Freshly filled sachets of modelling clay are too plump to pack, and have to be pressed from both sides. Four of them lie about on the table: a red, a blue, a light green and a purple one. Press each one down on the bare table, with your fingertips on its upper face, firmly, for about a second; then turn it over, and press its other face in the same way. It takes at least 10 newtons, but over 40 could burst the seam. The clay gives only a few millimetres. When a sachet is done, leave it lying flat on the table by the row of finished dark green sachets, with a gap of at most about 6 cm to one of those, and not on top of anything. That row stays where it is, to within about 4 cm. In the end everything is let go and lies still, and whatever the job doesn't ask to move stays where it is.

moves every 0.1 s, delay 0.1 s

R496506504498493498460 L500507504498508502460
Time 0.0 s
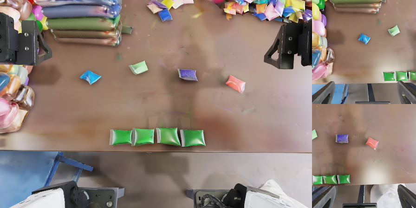C565 R570565300498591542600502499094 L438562306501588548600499499094

R492513509497486497460 L500513508497515504460
R489520514495480495460 L501521512495522506460
R485525517495476494460 L502525515495526506460
R482527520495475494466 L501526518496528506466
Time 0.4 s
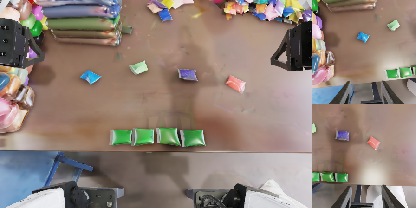C565 R568570303496593537599499512026 L439567308504591542598503483026

R481528520496474494485 L501526520497529506486
R481529522496474494500 L502528521498529506500
R481530523496474494500 L502529522498529506500
R480532524496474494500 L502531522497529506500
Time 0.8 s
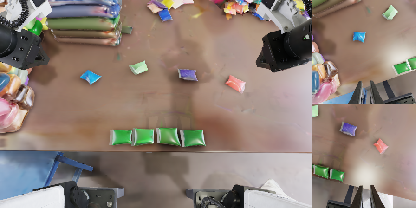C565 R563579310492595530593496536011 L439577314509593535590507457012

R479533524496474494500 L502532523497529506500
R479534524496474494500 L503534523497530506500
R479535525496474494500 L503535522497530506500
R480536524496475494500 L504535523497530506500
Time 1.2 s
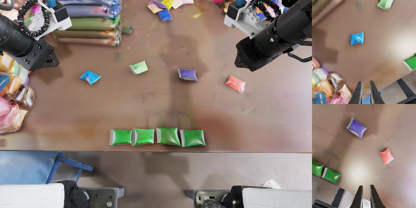C565 R557589318490597523581495558011 L438587320511596527576510435012

R480536523495475493500 L506535523497530506500
R487525516497481495500 L506525515498522504500
R487524516497481495500 L505525515497522505500
R486523519498480494500 L503526515497524506500
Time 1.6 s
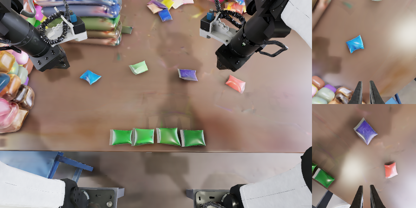C565 R552599324490598515568496573011 L440596326513597522558511420012

R482528523497477493500 L503533519495527507500
R479531525496475493500 L501535521495528508500
R481530524496474493500 L500530523496529508500
R483527523496474493500 L499525523498529508500
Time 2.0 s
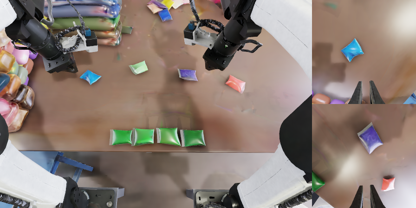C565 R546610332492599508549497587011 L441609331512599511536506407012

R484526521496474493500 L500523522497530508500
R485524518496475493500 L500523519497528508500
R490518510496481495500 L500516513497522507500
R492515507496483495500 L500514509496520506500
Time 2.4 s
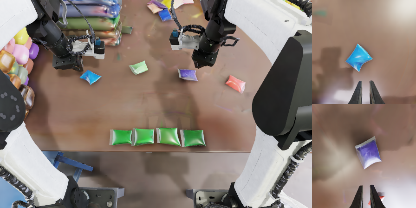C565 R540618340495600505529497596011 L442617337509599507511506401012

R494513505495484495500 L499511508497518506500
R493513504495484495500 L500511508496518506500
R494513498493486495500 L501511504495515505500
R496513493492487495500 L501509504495514504500
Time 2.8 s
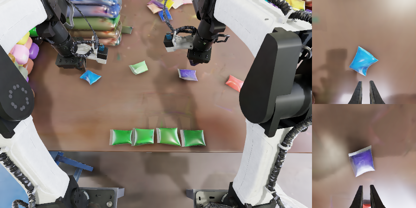C565 R538621345497600506516495599011 L442621340506600505496505400012

R498510493492489495500 L501507501495512504500
R498510492491489495500 L500507500495512504500
R498511491491489495500 L501508498494512504500
R498511489490489495500 L501509499494512504500
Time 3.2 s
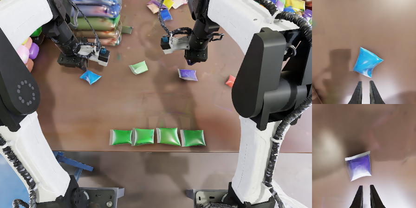C565 R537623348499600505507495600011 L442623342504600504486505401012

R499511487490490495500 L501508498494511503500
R500508486491493496500 L501505496494508503500
R501506485492495496500 L501503494495505502500
R502505485492496496500 L502501494495504502500
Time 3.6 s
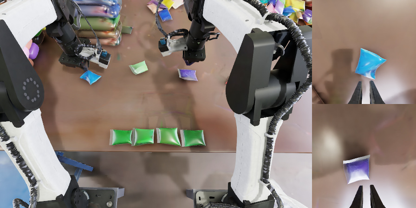C565 R536625348500600503501497600011 L442625343502600503480504402012

R502504485492497497500 L502501493495503501500
R502504485492497497500 L502501493495503501500
R501504486492497497500 L502502493495502501500
R501504487493498497500 L501502493495501501500
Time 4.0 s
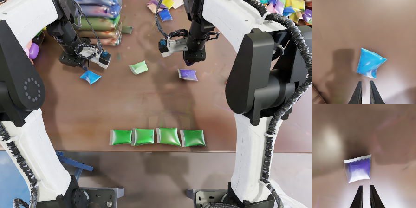C565 R536625347501600501500499600011 L442625343501600502477502403012

R501504489494499498500 L501502494496500500500
R502502492496499499500 L500500496
R502500496 L500500497
hold
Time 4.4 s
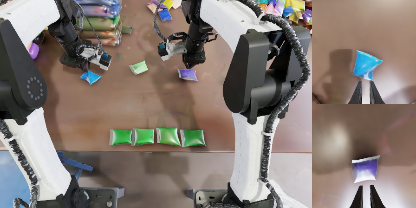C565 R536626345502600496498504600011 L442625342501600498477499403012

hold
hold
hold
R505512501501499500500 L495508502
R509523500501497500500 L490517504500498500500
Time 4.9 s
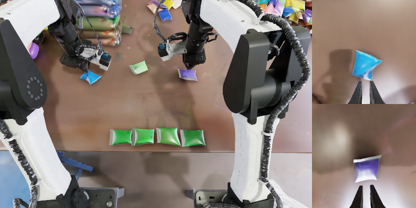C565 R536626344502600496497504600011 L442625342501600498477499403012

R508527500 L491522504
R505524504503499501500 L494525504
R503516511505500501500 L494522504
R502515510505500501500 L494521503
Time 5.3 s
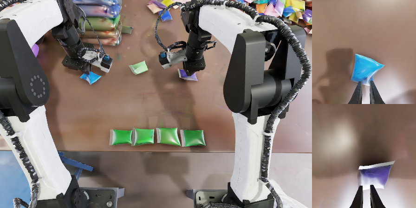C565 R537633342503600493494507600011 L442630342501600496477497403012

R503517507503500501500 L494521503
R503521503 L494522501
R504524501500501500500 L494525499500498500500
R504527499499501500500 L494526498499498500500
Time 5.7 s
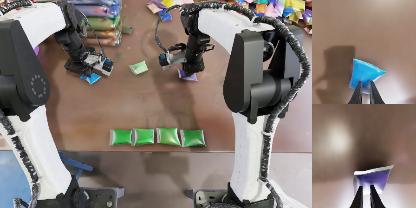C565 R537635343503600495494506600011 L442634341501600497477497403012

R505535496497501499500 L495532495497498500500
R506544493495501499500 L495539492495498500500
R507555488493501498500 L496550487493498499500
R507566483490502498500 L497561482490498499500
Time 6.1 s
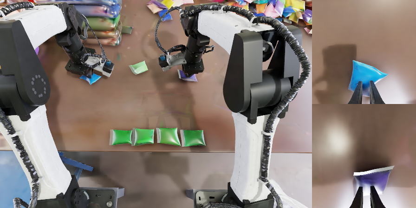C565 R537636343503600495494506600011 L442635342500600497477497403012

R507564483490502498500 L497559481490498499500
R507562484491501498500 L497557482490498499500
R507562484491502498500 L498556482490498498500
R507562484491502498500 L498556482490498498500
R507562484490501498500 L498556482490498498500
R507562484490501498500 L497556482490498499500
R507562484490502498500 L497556482490498499500
R507562484490502498500 L497556482490498499500
R507562484490502498500 L498556482490498498500
R507562484490501498500 L498556482490498498500
R506545491494502499500 L497540488493498499500
R505528498497502499500 L496523495496498499500
R504511502500502500500 L496508498499498499500
R503495505502501500500 L495493504502498500500
R503483506 L495480504
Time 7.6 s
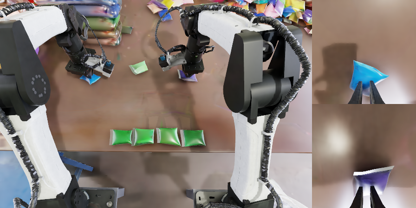C565 R537636343503600495494505600011 L442635342500600497477497403012

R503470506 L495468503
R503475503 L495472502
R504484498 L496481498
R505494494 L496489495
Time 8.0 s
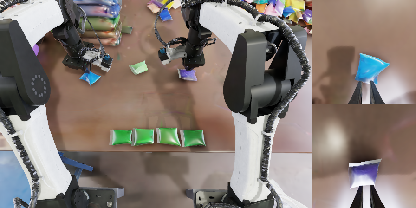C565 R536630345502600498494502600011 L442629344500600498477498403012

R505496495 L496491496
R504495497 L496491499
R504495498 L496491500
R504496499 L496491500
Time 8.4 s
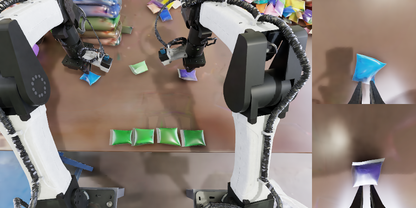C565 R537630345503600496494504600011 L441629342500600497477497403012

R503496499 L497491501
R502496499 L499492501
R500496499 L500492502
R499496499 L500493502
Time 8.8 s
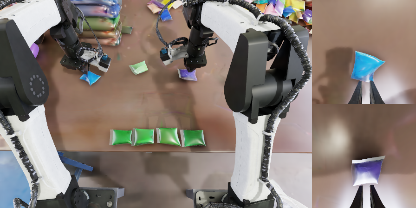C565 R537630344503600496494504600011 L441628342500600498478498403012

R499496499 L500497501
R499495500
R499495501
R499496501
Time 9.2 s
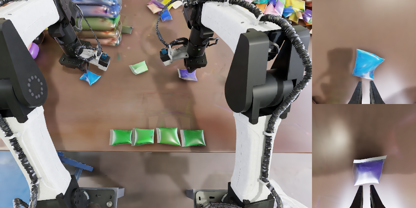C565 R537630344503600496494504600011 L440627343500600498478499402012

R499498501
hold
hold
hold
R499501500500501492540 L500502500502504507540
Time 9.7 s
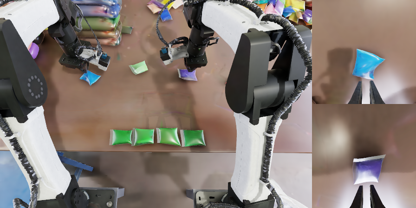C565 R537629344503600496494504600011 L440627343500600498478499402012

R500503500501501484540 L500504500505508514540
R500506501501501477540 L500508500507511520540
R498512502501500473523 L502511504510514524522
R500521502500501471513 L502516510511515526512
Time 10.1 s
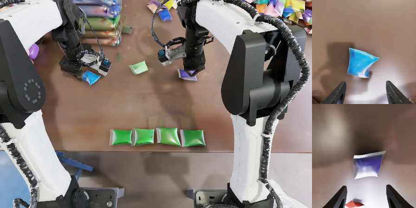C565 R537626345519598500493501600071 L440628339487599501473498404071

R506532499498503469500 L498518512512515527500
R509536498497504475500 L495519514512513523500
R510532498498504481500 L493516515511511519500
R509526500499503487500 L494512517510509515500
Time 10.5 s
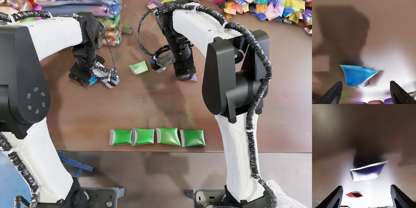C565 R536632344541591499494503600072 L441636338468594509462496407073

R507520501500502491500 L496505516508507511500
R503522500499501494500 L499505512506505508500
R501526499498501495500 L500508509504505505500
R500529498497501496500 L501512505502504504500
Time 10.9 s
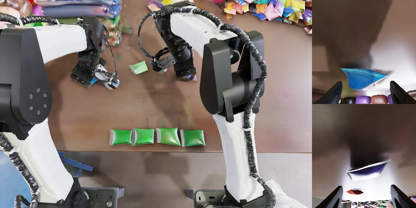C565 R538631345545590500496502600072 L440637341462591516460500408073

R500532498497501496500 L501514503501504504500
R499534498497500496500 L501516503501504504500
R499532499498500497500 L502515502500504503500
R499530500498500497500 L502514502500504503500
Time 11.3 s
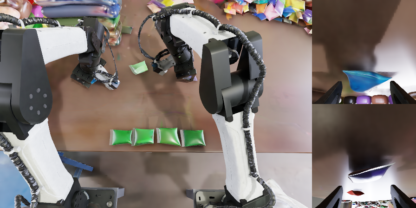C565 R538633344545589499496503600072 L440638341462591518460501408073

R498527501499500497500 L502513502499504503500
R498525502 L502513501499504503500
R498525501499500497500 L502513500499504503500
R499525501499500497500 L502513500499504503500
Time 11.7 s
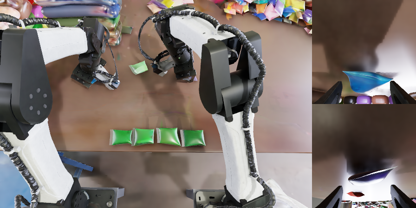C565 R538634344546589499496503600072 L440638342462590518460502408073

R499523500 L502512500498504503500
R500515500 L501510500498503502500
R500508501 L500509500
R500508500 L499508498
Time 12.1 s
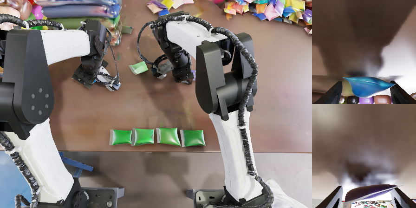C565 R538638344548588499496503600072 L440639342460589520457501410073

R500507499 L500508497
R500507499 L500508496
R500507499 L500507496
R500507499 L500507496
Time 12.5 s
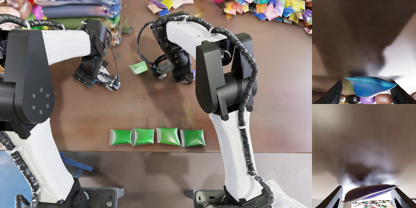C565 R538638344548588499496503600072 L440639343459589521456501410073

R500507499 L501507496
R500507499 L501507497
R500507499 L501507497
R500507499 L500507497
R500507499499501501495 L501507497498499499495
R500507499499501501495 L501507496498499499495
R499507499499501501493 L501507496498499499493
R498507499498500501493 L501507496498499498493
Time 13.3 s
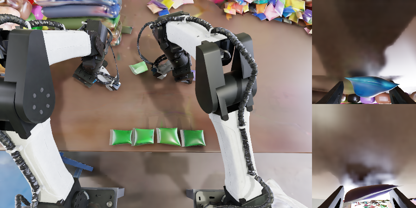C565 R538638344549587499496503600066 L440639343458588521456501410067

R498507499499501502493 L501507495498499498493
R499507500499501502493 L502507495497500498493
R498507500499501502493 L502506495497500498493
R497507499499501502493 L503506494497500497493
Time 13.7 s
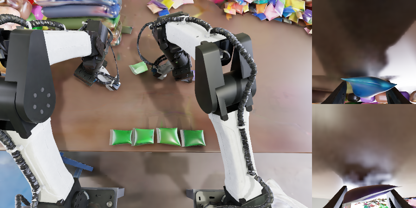C565 R538638344550587500495503600056 L440639343457588521457501410056

R497506499499501502493 L503506494497500497493
R497507499499501503493 L504506494497500497493
R496507499499501503493 L504506494497500497493
R496506499499501503493 L504506494497500497493
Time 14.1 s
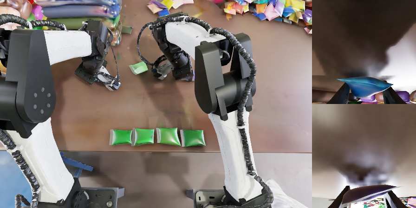C565 R538638344551586500495503600049 L439639344457588522456501410049

R496506499499501503495 L504506494497500497493
R496507499499501503495 L504506494497500497495
R496507499499501503506 L504506494497500497506
R496499499499501503500 L504499494497500497500
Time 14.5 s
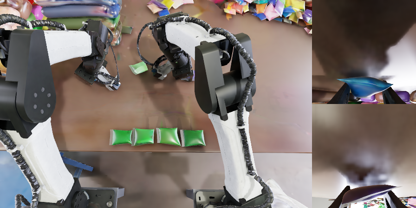C565 R538638344551586500495503600049 L439639344457588522456501410049

R496492499499501503500 L504492494497500497500
R496486499500505510500 L504486494500496490500
R495480499501509517500 L504480494503492484500
R494474498503512523500 L508475493505489478500
R493469496504514528500 L510470492508486474500
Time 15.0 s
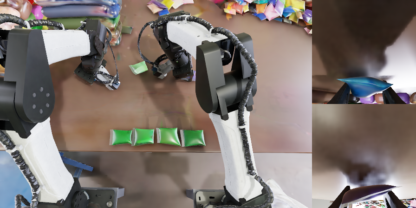C565 R538638344544590497501503600049 L439638344462590521460505409049

R494469497505511522500 L510471492507489479500
R493469497504507515500 L510472494506492486500
R492471499504503509500 L508472497505495492500
R493471499504501507500 L505472499505496495500
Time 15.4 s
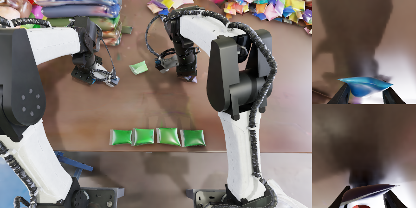C565 R539638344532595495510502599049 L441638342474595520468511406049

R493471499503500507500 L504472499505497496500
R493471499503500507500 L504472499505497496500
R495472500504500505500 L502473501505498497500
R499474500504500502500 L499475505506498499500
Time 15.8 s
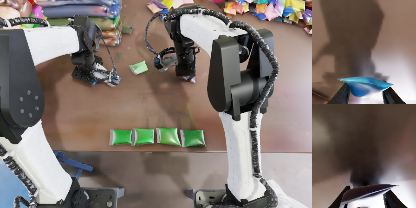C565 R536636343526597495510502599049 L442636340478596518471511405049

R502479500 L497480507506499501500
R504487499 L496488507505499502500
R505497497 L496494506503500502500
R504501497498500497500 L497497505
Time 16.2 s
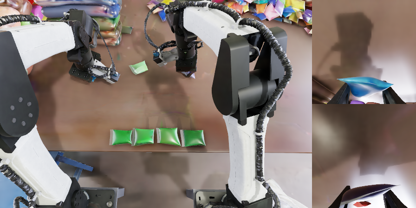C565 R536630344524597499510499599049 L443632341479595521471515405049

R504501499 L497498505
R503501500 L497498505
R502501502 L498498505
R501502503 L498498505
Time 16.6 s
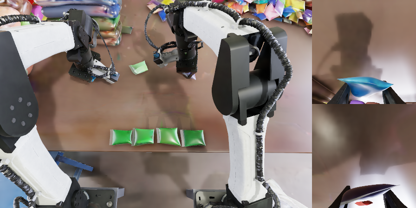C565 R536630342524597497510501599049 L442632341479595521472515405049

R501502503 L499498505
R501502503 L499498504
R501502502 L499498503
R500503502 L499498503
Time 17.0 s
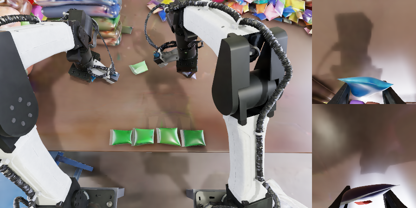C565 R537630343525597498510500599049 L442632341478595521472515405049

R500504501 L499498503
R500505500 L500499503
R500506498 L500499502
R500506498
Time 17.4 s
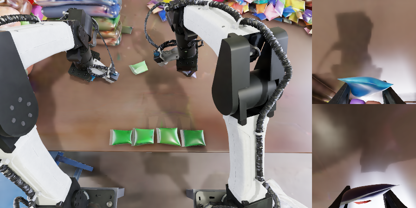C565 R537629344525597498510499599049 L442631341478595522472516405049

R500505499
R500504499
R500502499
hold
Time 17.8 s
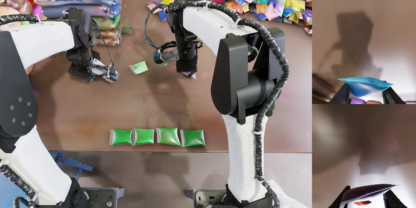C565 R537631343526597497510500599049 L442631341478595522471516405049

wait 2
R499495499502503507500 L501495500503495493500
R499490499503507513500 L502490500505491486500
R497485499505510520500 L505486499508488480500
R494473504510512525500 L509482497509486476500
